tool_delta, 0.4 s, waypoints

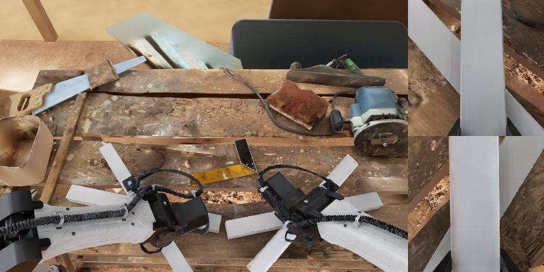R 244 733 219, 30 91 29, 68 0 -73, 40. L -144 734 232, -33 83 45, 81 0 59, 36. Camera 784, 0 84 54, 100 0 0

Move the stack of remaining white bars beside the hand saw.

R507512482495500498460 L513497484501500507464
